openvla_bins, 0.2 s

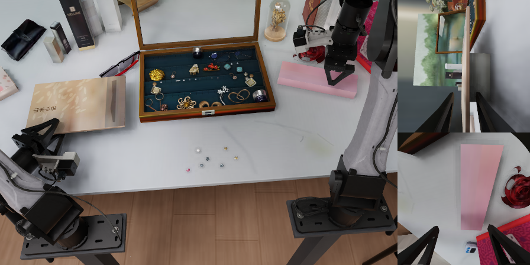R 343 -165 876, 3 59 81, 26 -78 56, 92. L -339 -8 822, 46 -70 55, 4 64 77, 41. Camera 719, -3 -57 -82

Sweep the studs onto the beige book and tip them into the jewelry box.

123 121 140 128 128 128 255 148 124 130 129 139 144 111
